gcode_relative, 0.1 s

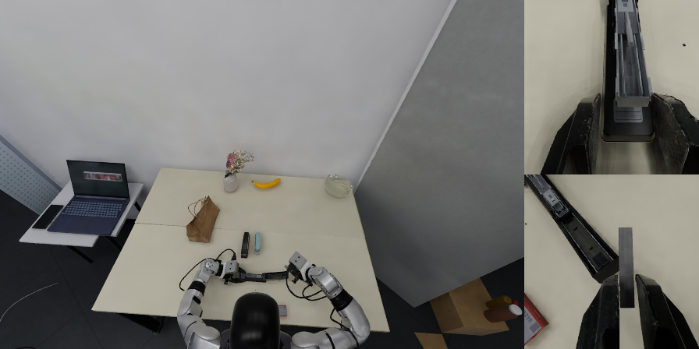R 282 -138 111, 36 47 -80, 79 -61 -1, 9. L 282 72 9, -2 -86 -50, -100 1 1, 32. Camera -59 -4 1057, 68 2 -74, 5 -100 2

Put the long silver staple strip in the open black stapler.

T1 G91 G1 X0.6 Y15.7 Z3.5 A0.2 B-0.3 C3.6 S0.0
T2 G91 G1 X0.0 Y0.0 Z0.0 A0.0 B0.0 C0.0 S0.0
